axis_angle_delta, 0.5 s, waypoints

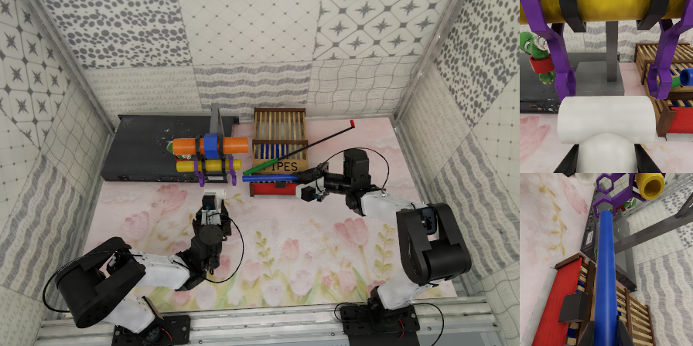R 369 -111 155, 40 87 -29, 58 0 81, 19. L 309 129 127, 98 -3 -18, -3 -100 -2, 41. Camera -138 5 928, 57 -1 -82, -5 -100 -2

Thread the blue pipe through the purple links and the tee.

right position: 0.5 1.6 -0.6; rotation: 0.37 0.12 0.92 1.0; gripper: 0.0
left position: 2.7 -0.8 0.1; rotation: -0.74 0.01 -0.68 1.4; gripper: 0.0
